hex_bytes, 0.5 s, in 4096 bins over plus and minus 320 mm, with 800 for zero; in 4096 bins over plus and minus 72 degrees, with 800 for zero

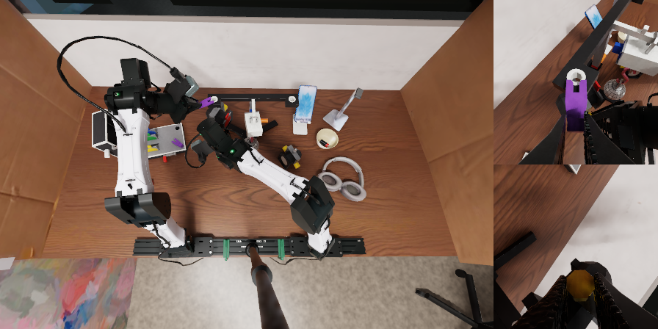R -114 697 393, -33 57 75, -59 -74 31, 22. L -146 573 405, 66 61 43, 53 2 -85, 13. Camera 902, 2 94 33, 100 -2 0

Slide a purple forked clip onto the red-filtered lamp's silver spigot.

7EA83C7D6800800800FFF800800800800800800FFF
